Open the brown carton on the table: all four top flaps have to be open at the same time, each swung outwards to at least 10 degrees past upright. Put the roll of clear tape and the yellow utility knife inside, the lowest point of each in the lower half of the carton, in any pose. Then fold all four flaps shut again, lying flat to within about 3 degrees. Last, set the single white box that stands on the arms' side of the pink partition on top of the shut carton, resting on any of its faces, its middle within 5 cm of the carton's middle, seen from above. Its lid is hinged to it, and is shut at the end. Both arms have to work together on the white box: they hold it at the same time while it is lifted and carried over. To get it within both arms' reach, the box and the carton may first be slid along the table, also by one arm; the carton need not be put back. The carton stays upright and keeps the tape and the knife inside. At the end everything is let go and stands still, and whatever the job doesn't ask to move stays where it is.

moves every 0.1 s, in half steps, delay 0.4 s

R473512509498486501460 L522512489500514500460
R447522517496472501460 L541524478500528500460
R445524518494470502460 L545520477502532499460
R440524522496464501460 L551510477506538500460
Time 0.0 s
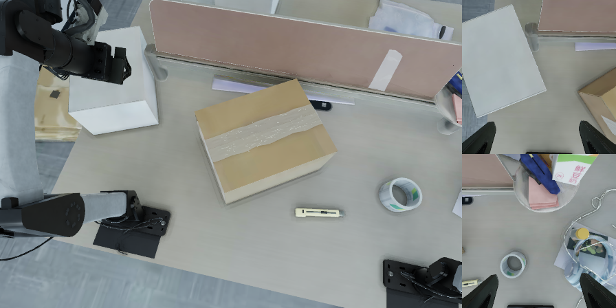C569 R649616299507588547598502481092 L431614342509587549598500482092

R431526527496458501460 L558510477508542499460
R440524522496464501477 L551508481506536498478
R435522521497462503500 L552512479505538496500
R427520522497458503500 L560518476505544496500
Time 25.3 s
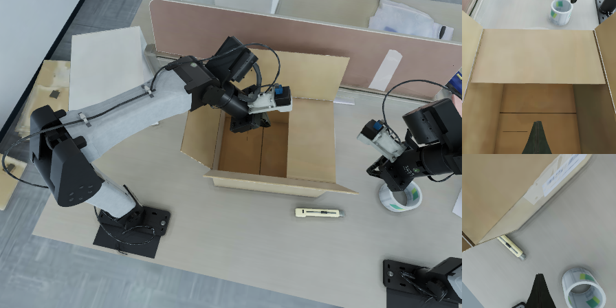C569 R583651293473595513575512565000 L521641321569571491489498401000

R561528461495498485500
R552524466496496487500
R549522465496496487500
R549524463494498487500
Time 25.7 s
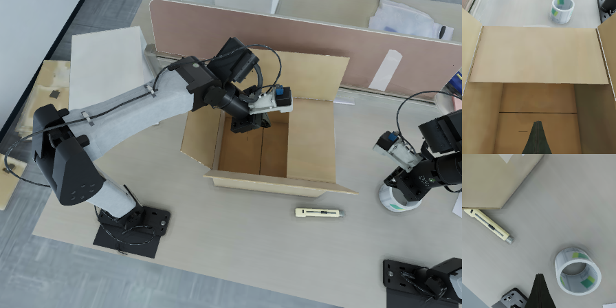C569 R596656288481598509579509561000 L521642321569572491490497401000

R543522465494498489500
R538520469495498491500
R534518470495498491500
R532518469493498492500
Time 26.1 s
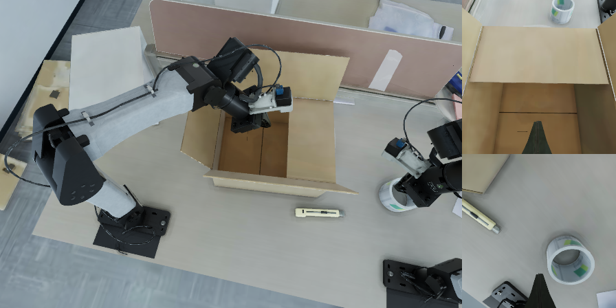C569 R602658286487599509580505560000 L521642321569572491490497401000

R530518469493498492500
R530518469494498494500
R526516470494496494500
R520514472494496496500
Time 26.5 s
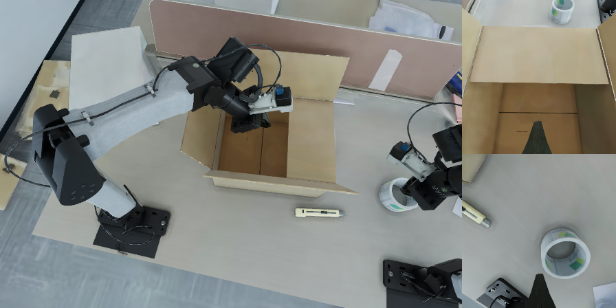C569 R607660284491599508581502559000 L521642321569572491490497401000

R517512474494496496500
R514512472495498497500
R512510473
R513510475
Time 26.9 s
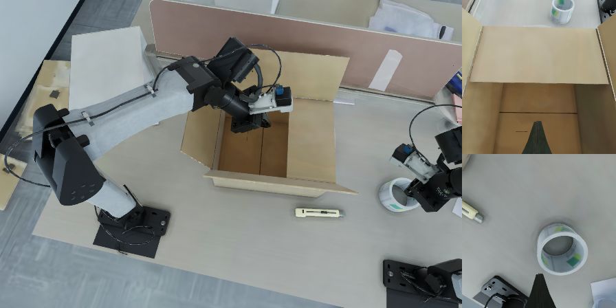C569 R609661284493599508581501559000 L521642321569572491490497401000

R513510475
R509508482
R505506490
R503504495
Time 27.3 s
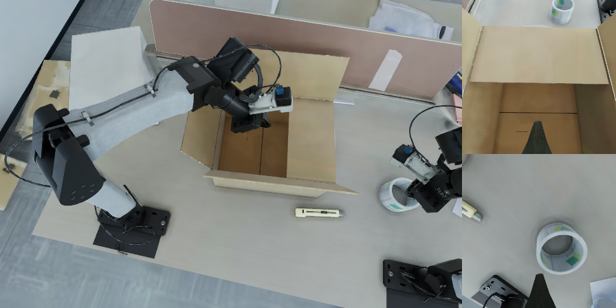C569 R610661283493600507581501559000 L521642321569572491490497401000

R501502497
hold
hold
R499508503502500499540 L518526496
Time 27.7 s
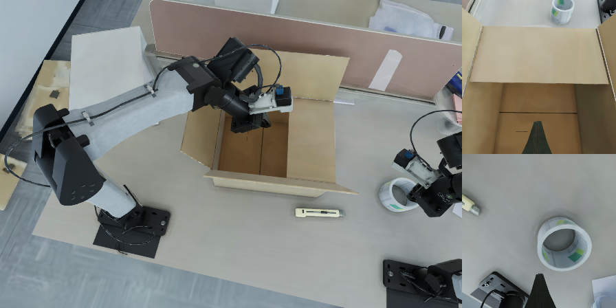C569 R611662281494600506580501560000 L521642321569572491490497401000

R497518503502500499540 L534550495499502503500
R496524506502498499523 L538582488492502509500
R494518508 L522588489490498514500
R493526504 L510594491490496514500
R492538502 L508596491494496513500
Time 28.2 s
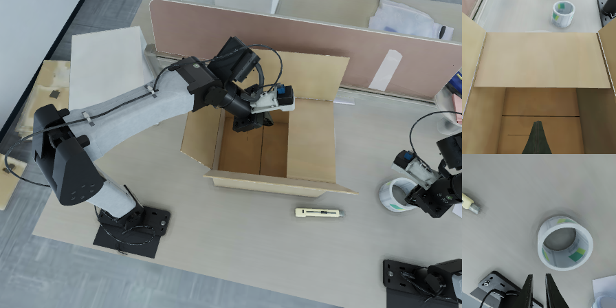C569 R611663280494600505580501560039 L526641322572569493488501401000

R493548498496498499500 L518578490495496510500
R492550496494498500500 L526558489494496513500
R491548499494498500500 L522512495497496509500
R491544497494498500500 L520474502497496505500
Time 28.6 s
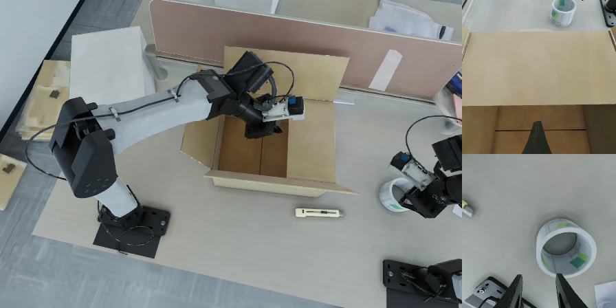C569 R611667281494600507580500560039 L531650321571570491488499401000

R493538498 L516442505
R493534498 L522430503
R495528497498500501500 L534430500501498496500
R495524497 L544436498499498492500
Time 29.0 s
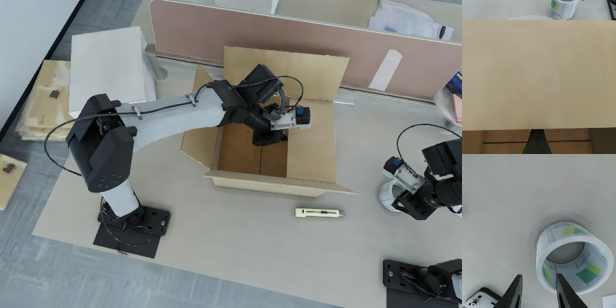C569 R611675280495600506580501560039 L535656319568573489488497401000

R496516499 L529468499
R496514501 L535478497494498496500
R496516501500502500500 L546474498493498492500
R498514501 L539480496496498493500
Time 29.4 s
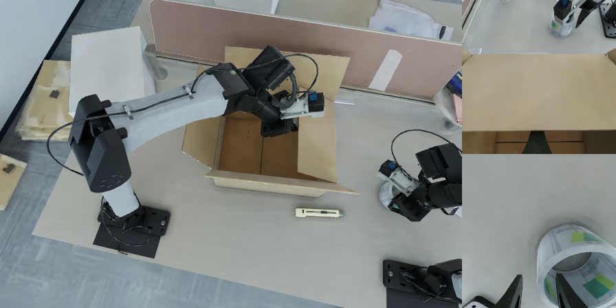C569 R611679280495600505580501560039 L541641320572569491488499401000

R498510501 L544480492495498491500
R497506503 L554478491494498489500
R495506504 L569482492494500487500
R495506504 L575490490492500488500
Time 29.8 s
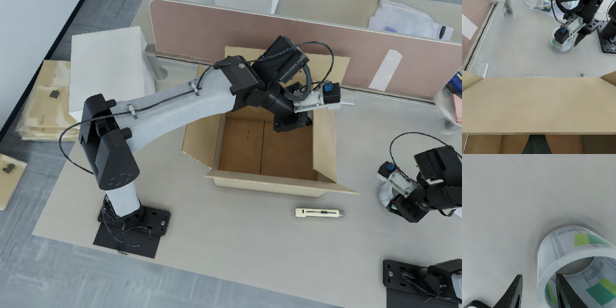C569 R611680280495600506580501560039 L547636320575566491488500401000

R498506501 L575504492492498488500
R497504499 L575510490492498488500
L572522489492498490500
L573532491492498490500
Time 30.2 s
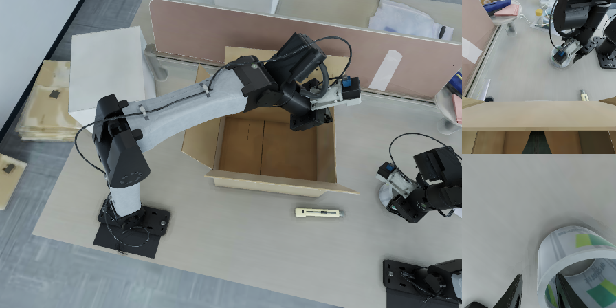C569 R611680280494600506580501560039 L557630319580559491488501401000

L544532492492498496500
L513528494491496505500
L475500489498494507500
L450478483505494509500
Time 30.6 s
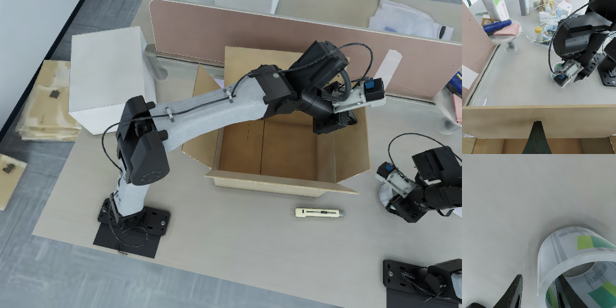C569 R611681280495600505580501560039 L570630317586550490488501401000

L428464473510492511500
L436448477513494506500
L431440476518494503500
L424454474517494507500
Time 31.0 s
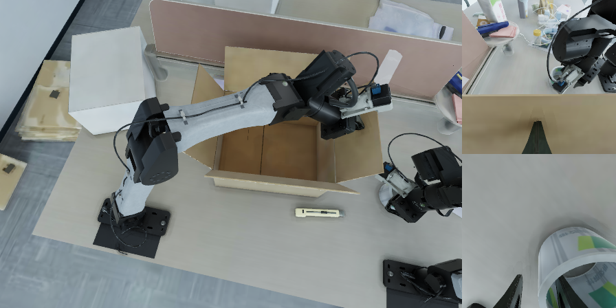C569 R611681280495600505580501560039 L573633315586550489488498401000

L414470469519494513500
L434476479516494510500
L434474478517496507500
L426478474515494508500
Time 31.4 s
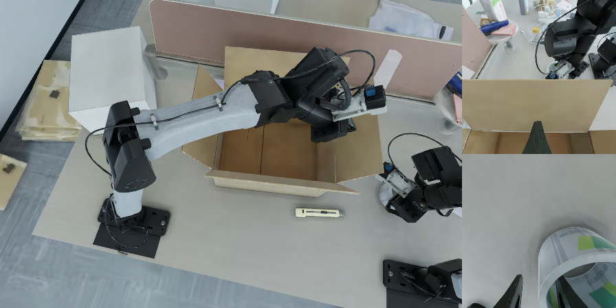C569 R611681280495600505580501560039 L564626311584554492490501400000

L415480467516496510500
L414470463517496507500
L414470463519496506500
L414476463517496507500
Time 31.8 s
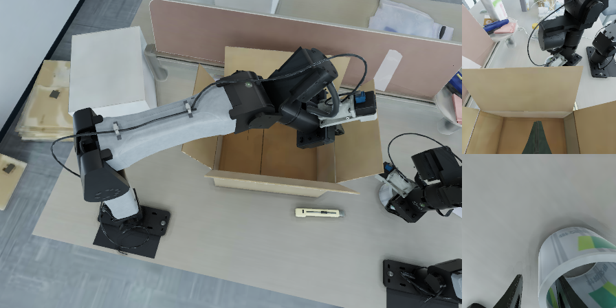C569 R611681280495600505580501560039 L553620305582558497491508401000

L414486463515494508500
L415492460515494508500
L417494458514494510500
L422506454511494513500
